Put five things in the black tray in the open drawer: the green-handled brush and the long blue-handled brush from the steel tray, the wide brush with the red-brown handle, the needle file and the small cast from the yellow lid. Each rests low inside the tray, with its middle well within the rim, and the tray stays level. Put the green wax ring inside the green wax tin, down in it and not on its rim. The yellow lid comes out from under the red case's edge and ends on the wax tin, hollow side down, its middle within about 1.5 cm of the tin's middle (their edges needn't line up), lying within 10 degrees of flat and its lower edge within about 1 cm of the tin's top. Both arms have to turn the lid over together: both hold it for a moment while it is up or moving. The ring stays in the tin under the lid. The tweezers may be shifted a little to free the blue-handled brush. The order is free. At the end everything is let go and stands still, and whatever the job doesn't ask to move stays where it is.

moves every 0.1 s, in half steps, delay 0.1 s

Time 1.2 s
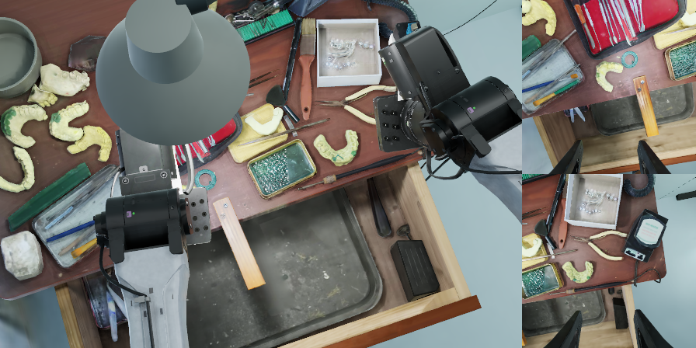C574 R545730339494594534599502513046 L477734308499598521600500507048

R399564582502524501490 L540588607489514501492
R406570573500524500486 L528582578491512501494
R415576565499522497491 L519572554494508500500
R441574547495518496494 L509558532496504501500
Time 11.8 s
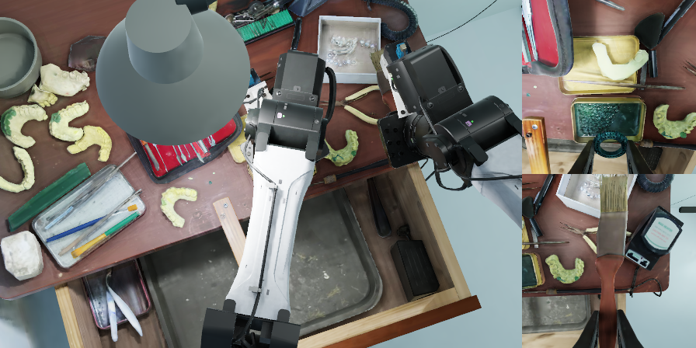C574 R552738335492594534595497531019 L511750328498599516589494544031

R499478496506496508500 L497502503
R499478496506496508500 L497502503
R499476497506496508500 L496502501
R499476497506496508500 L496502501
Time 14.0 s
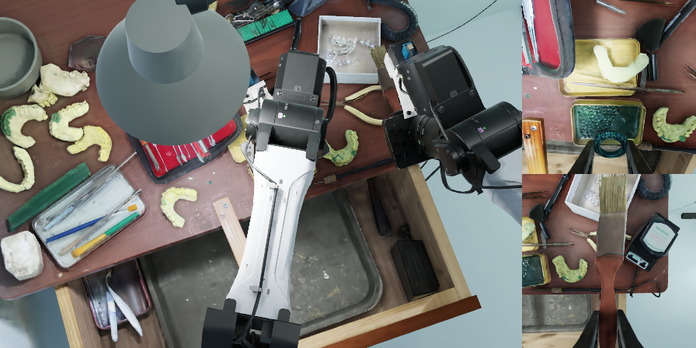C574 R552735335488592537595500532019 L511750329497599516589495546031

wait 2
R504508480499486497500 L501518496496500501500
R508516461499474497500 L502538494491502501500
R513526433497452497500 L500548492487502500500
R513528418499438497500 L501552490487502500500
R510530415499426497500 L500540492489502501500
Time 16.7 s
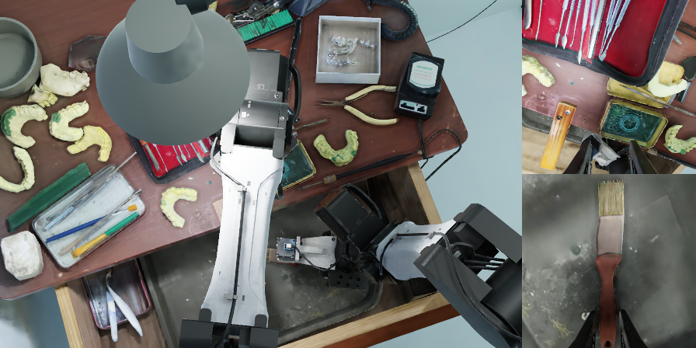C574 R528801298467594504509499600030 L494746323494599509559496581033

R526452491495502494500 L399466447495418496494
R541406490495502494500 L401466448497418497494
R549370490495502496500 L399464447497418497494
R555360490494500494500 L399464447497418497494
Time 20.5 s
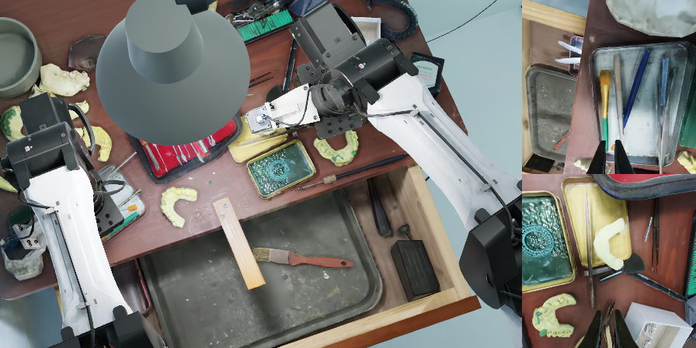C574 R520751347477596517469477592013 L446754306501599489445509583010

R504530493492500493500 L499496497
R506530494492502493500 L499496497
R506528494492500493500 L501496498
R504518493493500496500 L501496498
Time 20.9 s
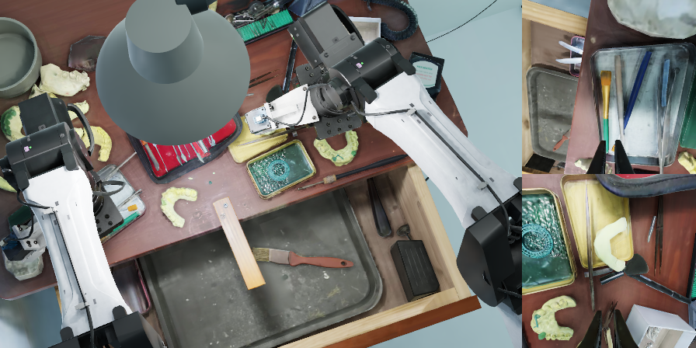C574 R521754347478597515468479593013 L446754305501599489445510583010

R504510495 L501496498
R503506497 L500496500
R502506494 L501496498
R503506497 L501496498
R507520492494502494500 L501508498498502499500
R512534487490504491500 L499522496494504498500
R515548486488504490500 L500534492490504497500
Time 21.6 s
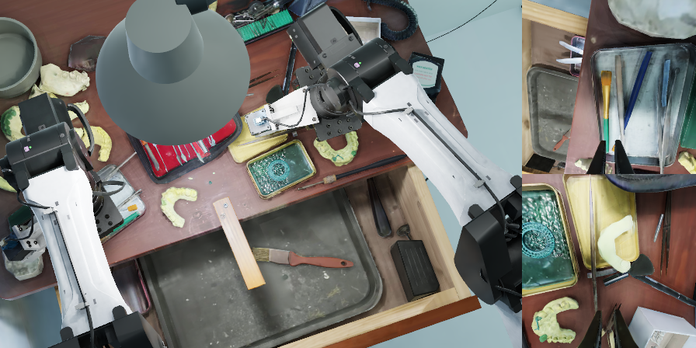C574 R521755346480597513468481593013 L446755305502599488445511583010

R515556486487502489500 L501542490489504496500
R513548485488502490500 L500530492492504498500
R513548485488502490500 L500522494494502498500
R511544485488502492500 L500520494494502498500
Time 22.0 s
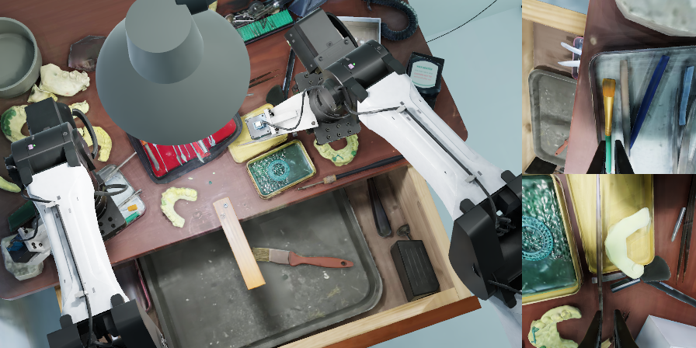C574 R522760346482598510468484593013 L447760304503599484446515583010

R511538485488502492500 L500520494494502498500
R511538485490502493500 L500522492494502498500
R511534487490502493500 L500518494494502498500
R508526488491502495500 L499512496
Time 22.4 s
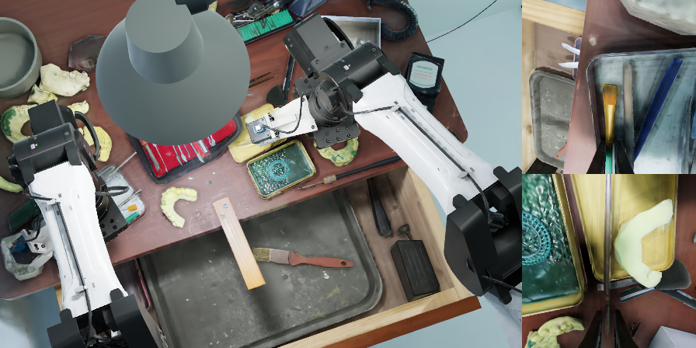C574 R522763345484598508468487594013 L447763304504598481446518582010

R509528486491502495500 L500516494
R511530487491502495500 L500520492494502498500
R511532485490502493500 L501522490492502498500
R512534483490502493500 L502526488492502498500
R512534483490502493500 L502526488492502498500
R512534483490502493500 L502526488492502498500
R512534483490502493500 L502526488492502498500
R512534483490502493500 L502524488492502498500
R512534483490502493500 L502524488492502498500
R511534485490502493500 L502526488492502498500
R512534483490502493500 L502526488492502498500
R512534483490502493500 L502524488492502498500
R511534485490502493500 L502526488492502498500
R511534485490502493500 L502526488492502498500
R512534483490502493500 L502524488492502498500
R511532485490502493500 L502526488492502498500
R511534485490502493500 L502526488492502498500
R512534483490502493500 L502526488492502498500
R511534485490502493500 L502526488492502498500
R511534485490502493500 L502524488492502498500
R511534485490502493495 L502524488492502498495
R512534483490502493495 L502524488492502498495
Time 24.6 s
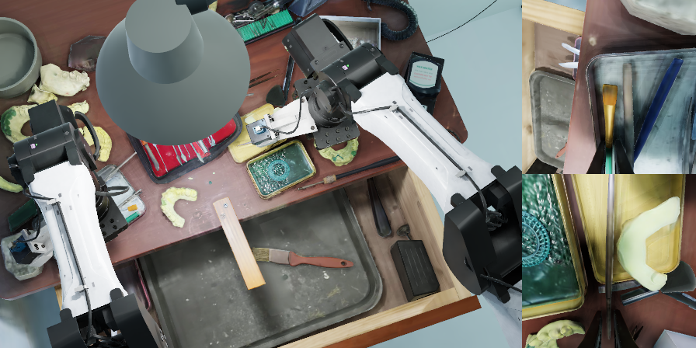C574 R523764345485599507467489594010 L447763304504598481446518582006

R511532487492502493495 L504524489492502498495
R509532490494502494495 L502524488492502498495
R509532492494502494500 L504524489492502498495
R509532492494502494500 L504524489492502498507
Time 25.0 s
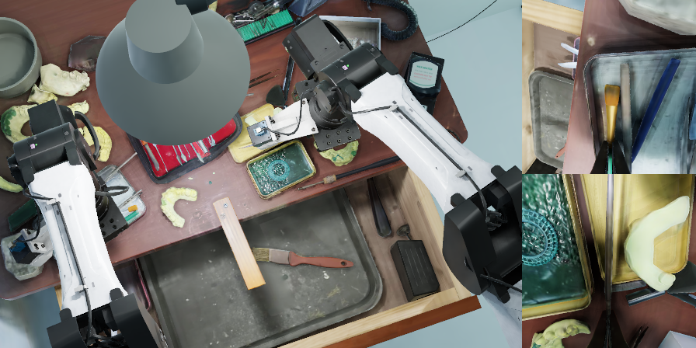C574 R523764344485599505467490594003 L447763304504598482446518582005

R507532492494502494500 L502524488492502498500
R509532492494502494500 L504524489492502498500
R501506503500502500507 L499502496497502501500
R494478513507502504500 L497480503505502504500
R498450514512502508500 L496450507513502506500
R501420517519502512500 L492420512518502510500
R510394516522502515500 L491394514526502512500
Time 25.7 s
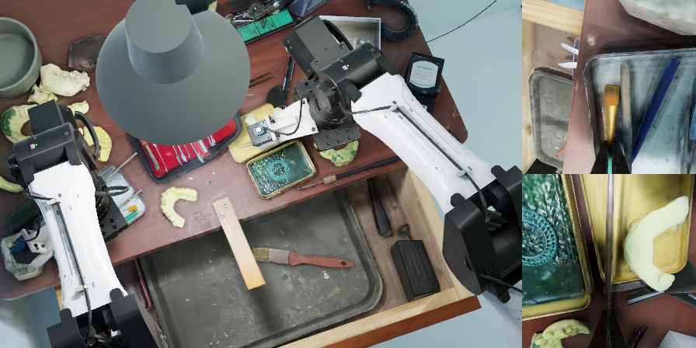C574 R523764344485599506468489594003 L447762304504598482446518582006

R517368514526502517500 L490370518531502514500
R512374514526502517500 L491370516531502514500
R508398509521500513500 L494388513527502513500
R503438503514498509500 L496424507518502510500
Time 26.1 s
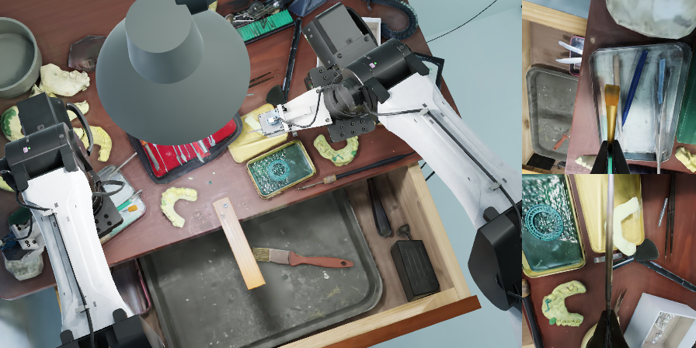C574 R526749346478596517471477593003 L446750306500600493445506584006

R500466500507498504500 L497446503513502506500
R501474498505498504500 L497456501509502505500
R500470500505500504500 L497456503511502505500
R500470500505500504500 L497456503511502505500
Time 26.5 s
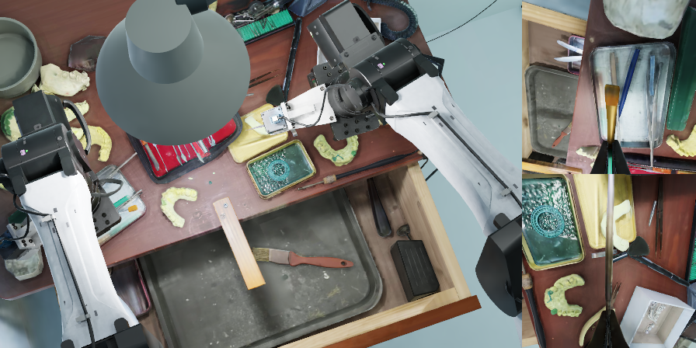C574 R526748346478596517470477593003 L446748306499600494445505584006

R500470500505500504500 L497456503511502505500
R499470502507500504500 L497456503511502505500
R499470502507500504500 L497456503511502505500
R500472500505500504500 L497460501509502505500
R500472500505500504500 L497470501507502504500
R500472500505500504500 L498486499
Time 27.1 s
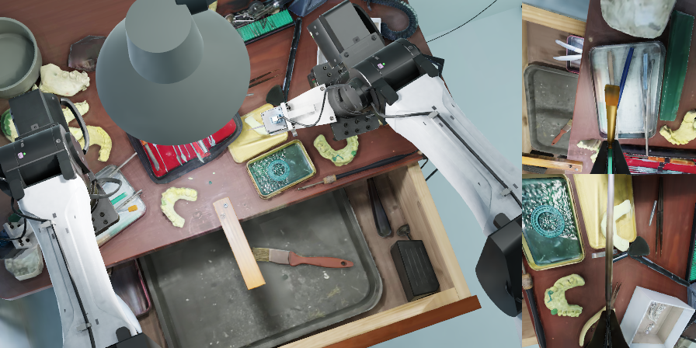C574 R526748346478596517470477593003 L446743307497600499446500584006

R500470500505500504500
R500472500505500504500
R500470500505500504500
R497470501507500504500
R497470501507500504500
R500472500505500504500
R500472500505500504500
R500472500505500504500
R500472500505500504500
R500472500505500504500
R500472500505500504500
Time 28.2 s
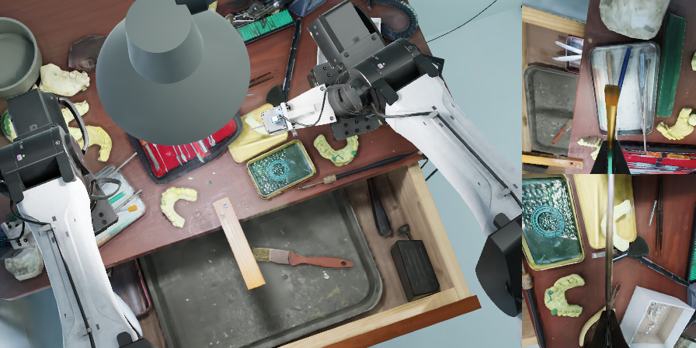C574 R526747346478596517470476592003 L445743306497600498446500584006

R500474500505500504500
R500482500
R500494500
hold
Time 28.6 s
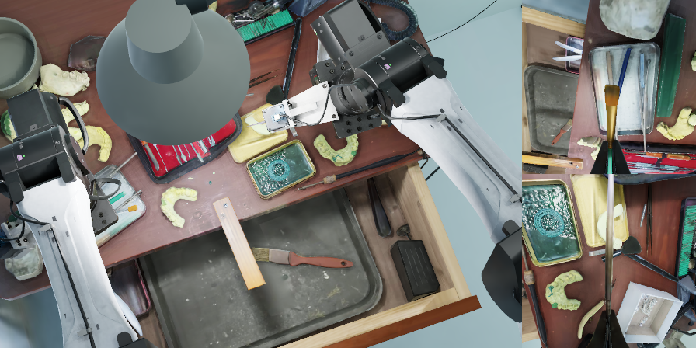C574 R526744346477595520470474592003 L445743306497600498446500584006

R500506500
R500504500
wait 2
R508504475496500499500 L516504476500502500500
R520506450494500498500 L530506451502506501500
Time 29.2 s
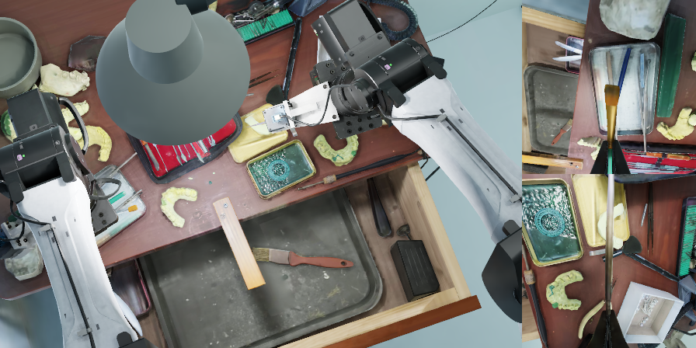C574 R526745345477595519470474592003 L446744305497600497446501584006

R538504407489502496500 L554502414503512503500
R543494383489504496500 L565488407515518507500
R544492371488506498500 L572502409520522508500
R539496368488506498500 L579524422522526509500
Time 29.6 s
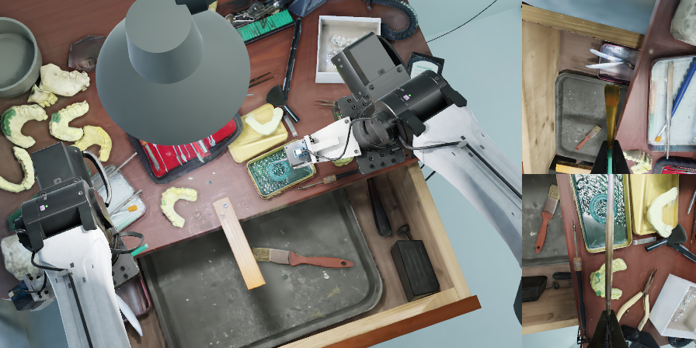C574 R537746325481598511471484594003 L458746281497600495453503588006

R536520367485506495500 L577568449520524508500
R533540368481506494500 L573600468517520507500
R522576383481506494500 L560624502517514507500
R510602401483508495500 L550634526517510505500
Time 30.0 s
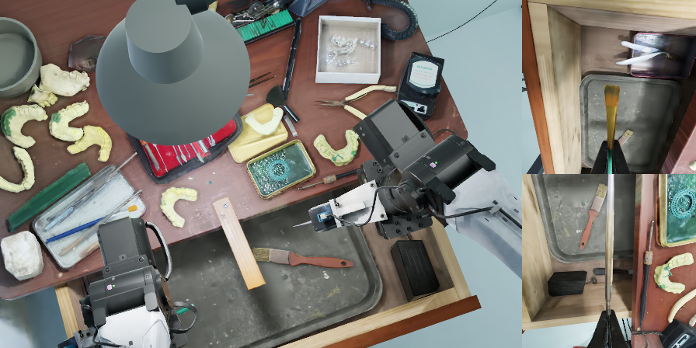C574 R545753303487599502471494596003 L471762268496600496464502593006

R491626434486508498500 L544640547519504506500
R475638461489508501500 L544650554518500503500
R459648483493506502500 L547650550516498503500
R454660488495506503500 L547644550516496503500
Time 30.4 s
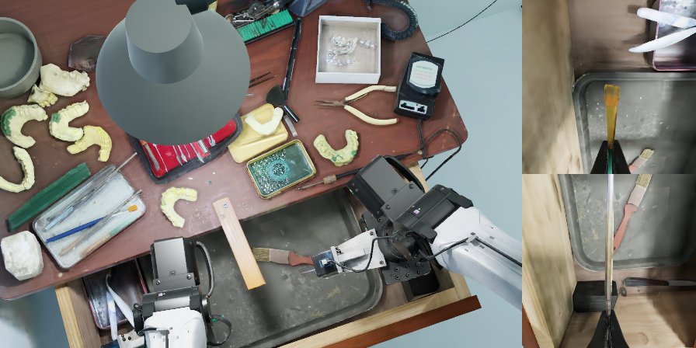C574 R545771295490599497473501596003 L478783270495600497467501594006

R454654488498504506500 L539612550516496503500
R454644492500504506500 L530586545516494503500
R459614496501504509500 L520562536514494502500
R463590497502502507500 L517552526510494501500
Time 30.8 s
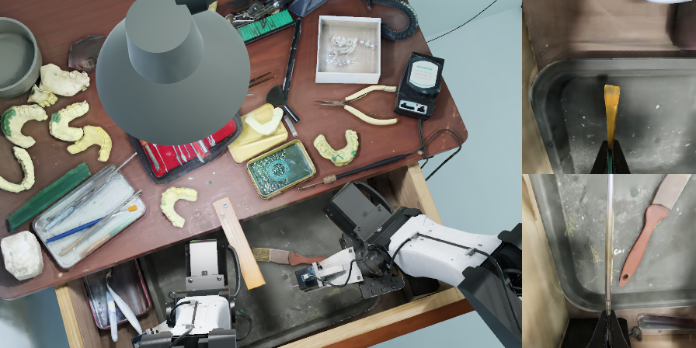C574 R540795293490599496474502597003 L483799275493600502466496594006

R470566495500502506500 L514540515506496500514
R478556491 L512528510503498499509
R487544489497502501514 L496482505
R489532488496502501510 L482446497
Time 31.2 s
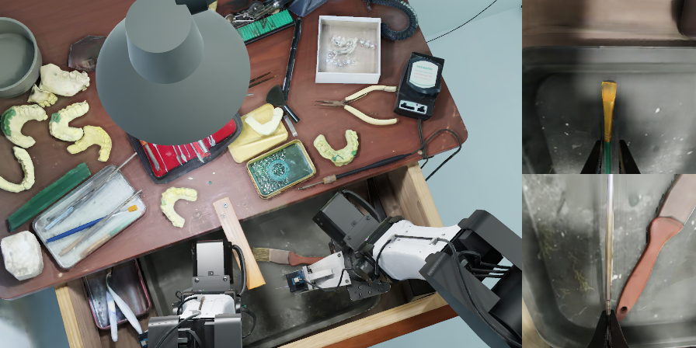C574 R538801294488599498475499597011 L484800276493600504465494594015

R499488491496500501505 L467400492
R509452492494500498500 L457366491
R520406496492500498500 L456356480
R525370500492500498500 L460360473490504499500
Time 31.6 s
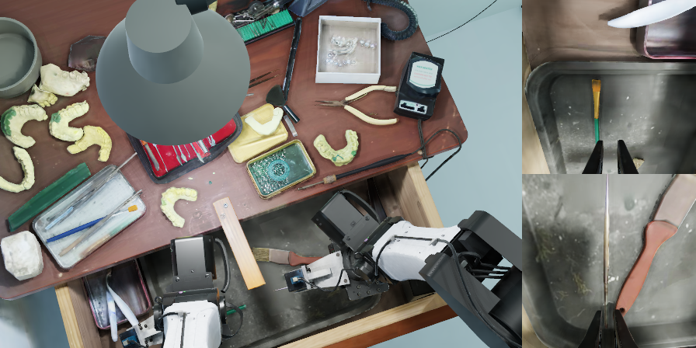C574 R537792295486599500475496597013 L476779277492599509463488592015

R534358498491500495500 L463362472488504498500
R538360493488498492500 L463362470487504496500
R535362488486496491504 L452366481487504496500
R535364488484496491500 L439372494487506496500
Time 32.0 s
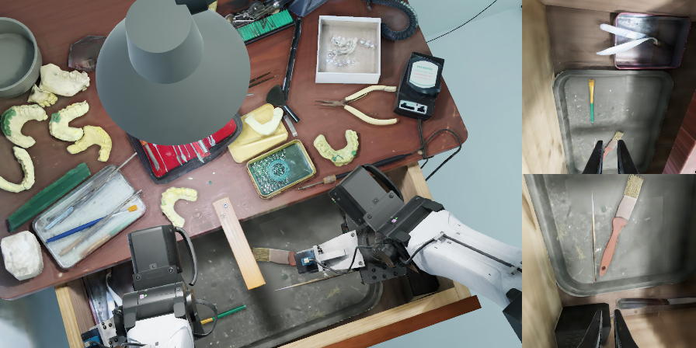C574 R540770299484599503476494597014 L468758277491599510463488592015

R520368502484496491507 L423400520487506496500
R503372518486496491505 L412426540487506496500
R472400542490494497506 L406472561485508495495
R452430558495494503500 L405504571485508495495
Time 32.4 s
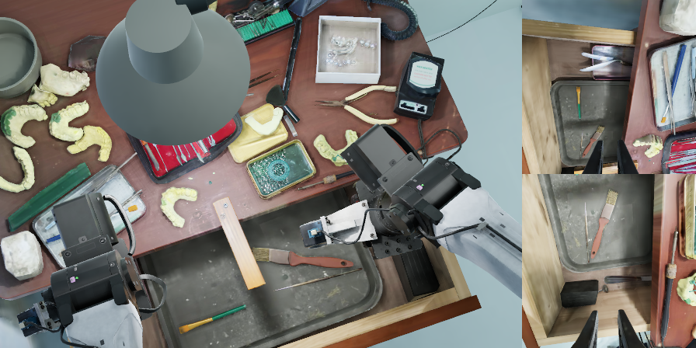C574 R538746307482598506476490597022 L452741286489599510462487592013

R434480570494494505505 L404522579487508496500
R423510579494494505500 L402526585490506497500
R410518587496494505505 L422536574494506498500
R401516595501496509500 L442550557494504498500
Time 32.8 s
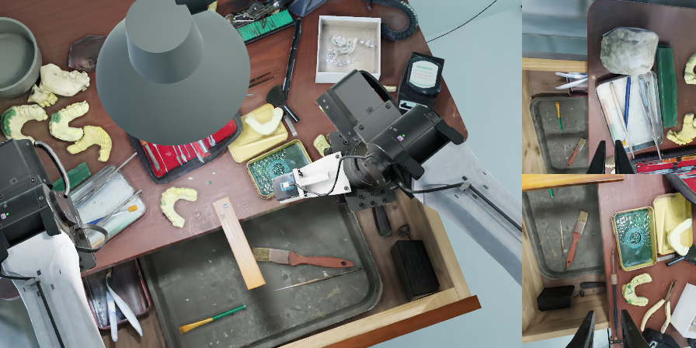C574 R523741325476597509475485596029 L433745301489599507463489592010

R401518595503496511505 L473560533493504496500
R404524592503496511500 L483562526493502496500
R425544571498496506500 L491546516
R444562552495496503500 L493528515
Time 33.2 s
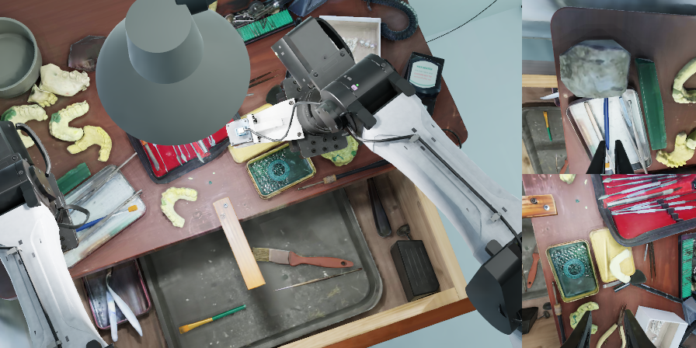C574 R509741341469594516476476594033 L431752304491599503464493593010

R469576524490496497500 L494516513
R481576513490496497500 L494512513
R487558502490496497500 L494512513
R488540498492496500500 L494512513
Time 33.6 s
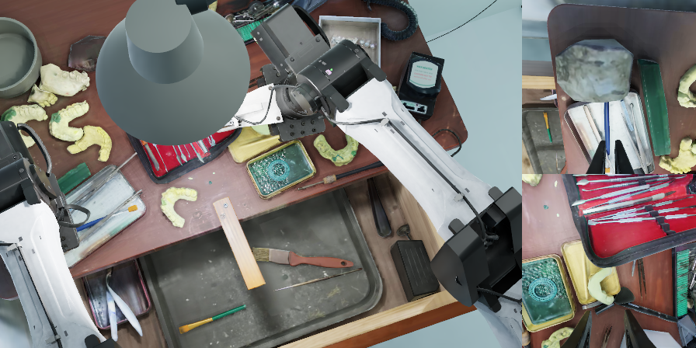C574 R507749345471595514475478594033 L431752304491600503464494593010

R490528497494498500500 L494512513
R491526495494498500500 L494512513
R493526496494498500500 L494512513
R493526496494498500500 L494512513
R493526496494498500500 L494512513
R493526496494498500500 L494512513
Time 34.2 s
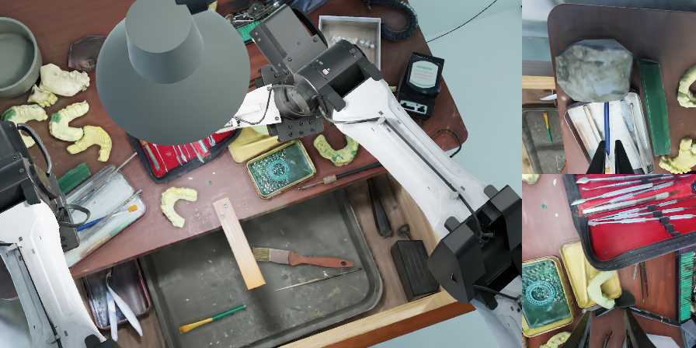C574 R506749345470594514475478594033 L431752304491599503464493593010

R493526496494498500500 L495512509
R495526496 L498512506
R497522497 L499508504
R498510499 L499504504
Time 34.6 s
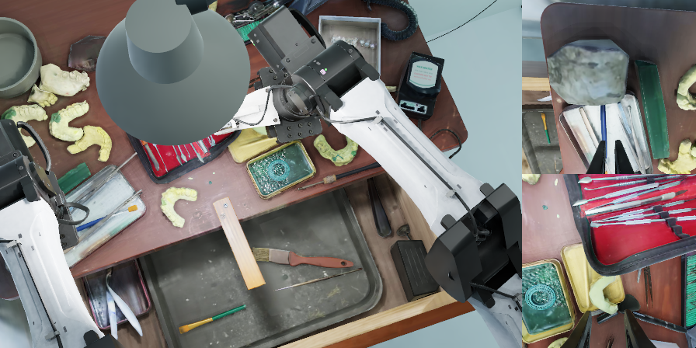C574 R506752344470595511474481595033 L431753305491600503464494593010

hold
hold
hold
hold
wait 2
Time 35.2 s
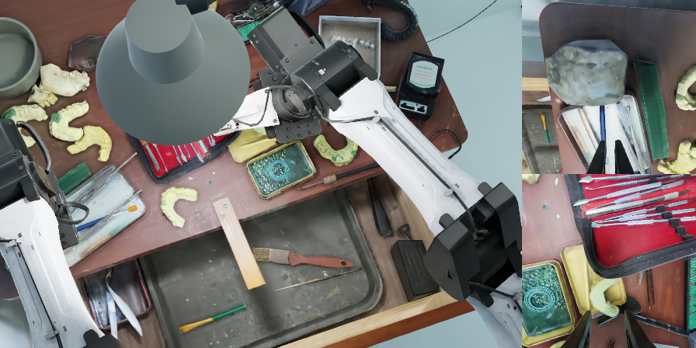C574 R505752345470595511474480595033 L431753305491600503464494593010

hold
hold
hold
hold
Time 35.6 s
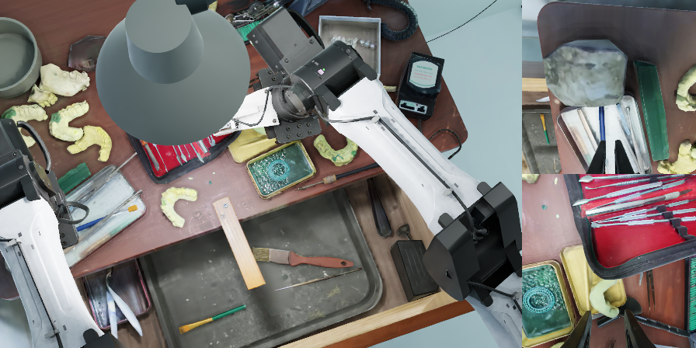C574 R505752345470595511474481595033 L430753305491599503464493593010

hold
R497512497498498499500 L505512497499498497500
R494526494496494501500 L509524497496496492500
R494538492494494500500 L511536493492496491500
R496544492492496498500 L512546489488496490500
R498532493494498498500 L509532492492496493500
R502532494494498498500 L508524494495496494500
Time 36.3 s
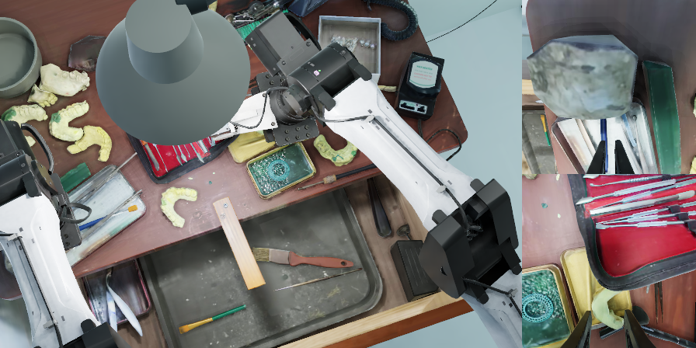C574 R505758344470595507472484595033 L431760304494600499464499593010

R501524496496498499500 L506518494495496494500
R501520496 L506516494497496497500
R504524495495500496500 L506520494495496496500
R504524495495500496500 L507520492495496496500
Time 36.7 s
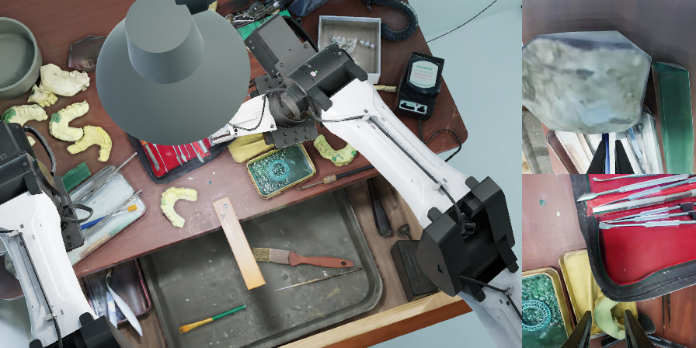C574 R505759344470595506471485594033 L432761304495600498464500593010

R504520495 L507522492493496496500
R503512497 L507526490493496496500
L508532488491496495500
L511534485492496493500
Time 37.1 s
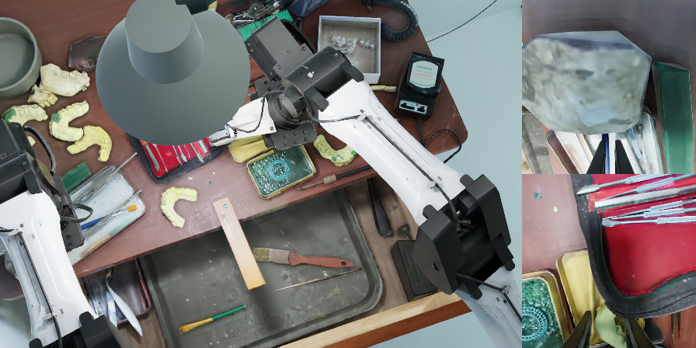C574 R505762343471596505471486595033 L431762304495600498464500593010

L511536485490496493500
L511536485492496493500
R503502497 L511536485492496493500
L511536485492496493500
L512536483490496493500
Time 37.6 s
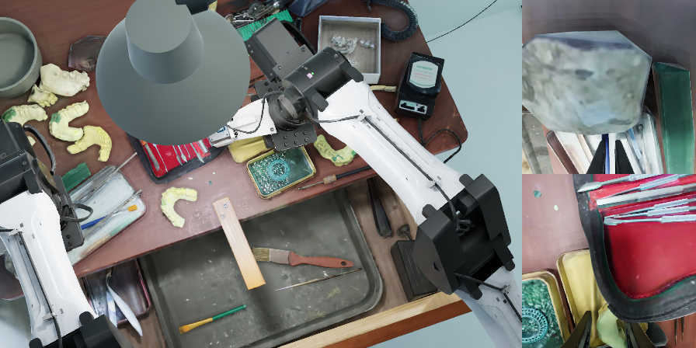C574 R505763343471596504471487595033 L432762304495600498464500593010

R500494500 L512536483490496493500
R500494500 L512536483490496493500
R500494500 L511536485491496495500
R500494500 L511536485491496495500
R500494500 L511536485492496493500
R500494500 L512536483490496493500
R500494500 L512536483490496493500
R500494500 L512536483490496493500
R500494500 L511536485491496495500
R500494500 L511536485491496495500
R500496500 L509536484491496495500
R500496500 L512536483490496493500
R500494500 L512536483490496493500
R500496500 L512536483490496493500
R501496498 L511536485491496495500
R500496500 L511536485491496495500
R500496500 L511536485491496495500
R500494500 L512536483490496493500
R500494500 L512536483490496493500
R500494500 L512536483490496493500
R500494500 L511536485491496495500
R500494500 L504508493498496499500
R500492500 L500482500504496501500
R500492500 L500474500505498504500
R500492500 L499458502509498505500
R500492500 L498442506513498506500
R500492500 L499438504513498506500
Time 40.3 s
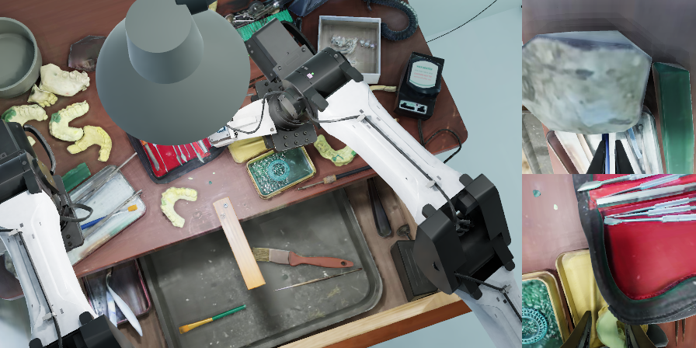C574 R505763343472596504471487595033 L431761305495600499464499593010

R500492500 L499436504513498506500
R500492500 L499438502513498506500
R500492500 L501456496509498505500
R500492500 L503468490505496504500
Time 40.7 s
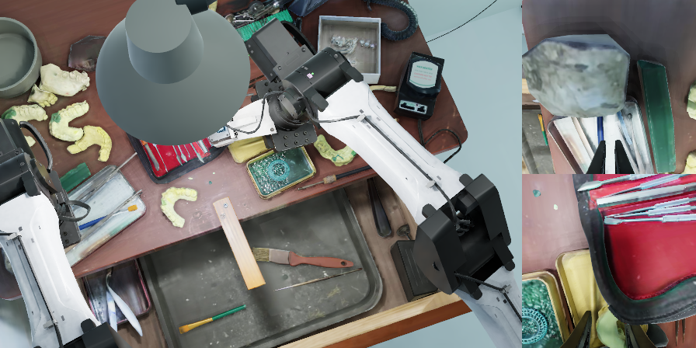C574 R505763343472596504471487595033 L431757306493600502464495593010

R500492500 L504476487
R500492500 L504482489502498501500
R500492500 L503484490
R500492500 L502486492502498501500
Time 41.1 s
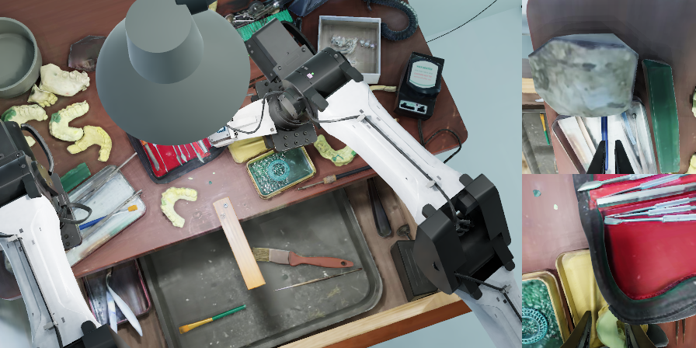C574 R505763343472596504471487595033 L431758305493600502464496593010

R499492502 L503490490
R500492500 L502490492500496500500
R499492502 L503490490
R497492501 L503488490
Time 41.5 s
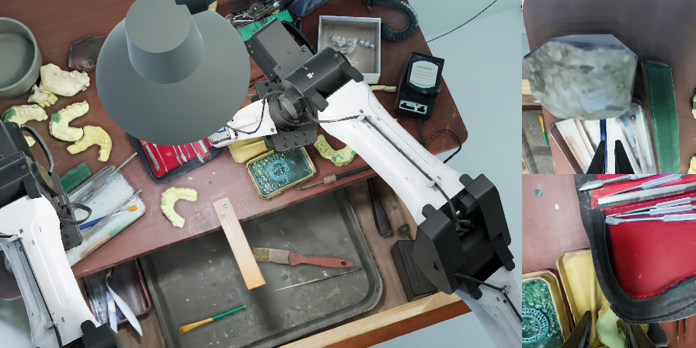C574 R505763343472596504471488595033 L431758305493600502464496593010

R497492501 L502488492
R497492503 L502488492
R497492503 L502488492
R497492503 L502488492
R497494503 L502488492
R496494505 L502488492
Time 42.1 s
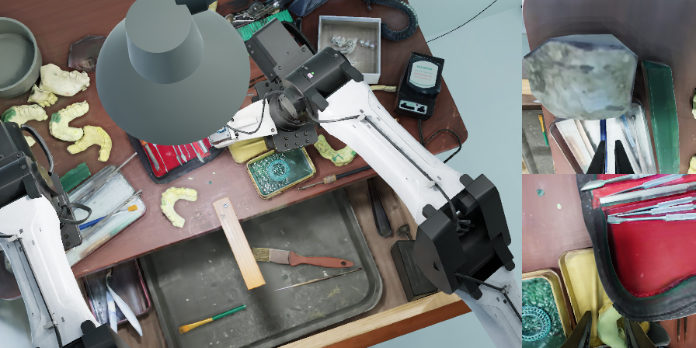C574 R505763342472596503471488595033 L431758305493600502463496593010

R496494505 L502490492
R496494505 L502490492
R496494505 L502490492
R496494505 L504488493
R497494503 L504488493
R497494503 L502488494
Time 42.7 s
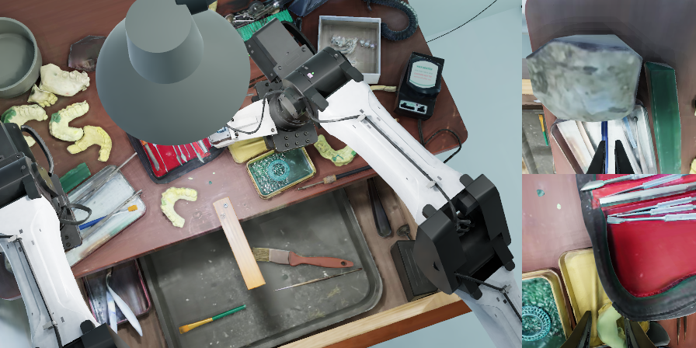C574 R505763343472596504471488595033 L431759304493600501463497593010

R497496503 L501486496
R497496503 L501484498
R497496503 L501484498
R497496503 L501484498
R497496503 L501484498
R497496503 L501484498
R497496503 L501484498
R497496503 L501484498
R497496501 L501484498
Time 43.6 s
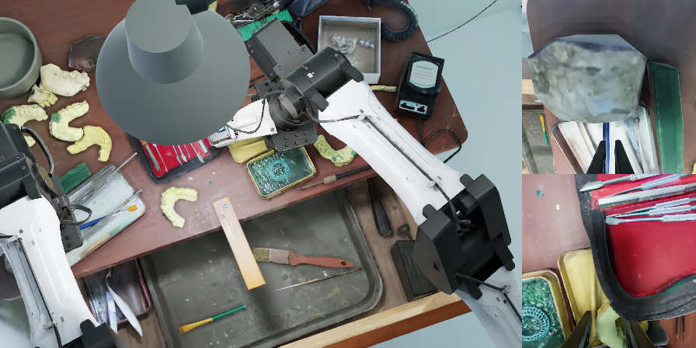C574 R505763343472596504471488595033 L431759304493600501462497593010

R499496502 L501484498
R497496501 L501486498
R497496501 L501492498
R499496502
R499496502 L501504498
